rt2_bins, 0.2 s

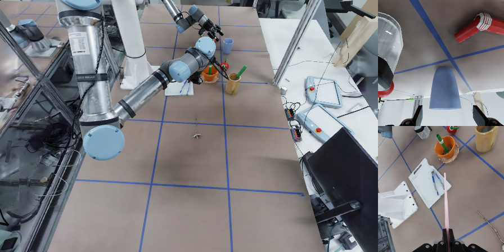R 370 -337 302, -23 39 -89, 73 -53 -42, 7. L 590 381 112, 77 -37 -53, 43 90 0, 88. Camera 410 -1123 1006, -3 57 -82, 100 5 0

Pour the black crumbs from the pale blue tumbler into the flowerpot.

0 128 128 128 128 128 128 255 133 125 124 128 128 128 0
